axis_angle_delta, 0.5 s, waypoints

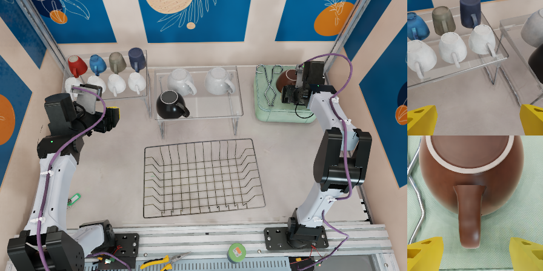R 475 -360 142, 60 -7 -80, -11 -99 1, 55. L 362 291 261, 83 -23 -51, -27 -96 1, 70. Camera -144 2 964, 49 -2 -87, -4 -100 0

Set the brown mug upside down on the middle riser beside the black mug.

right position: 1.5 0.2 -1.1; rotation: 0.42 -0.76 0.49 1.2; gripper: 5.6
left position: 0.0 -0.1 0.0; rotation: 0.59 0.38 0.71 0.5; gripper: 7.0
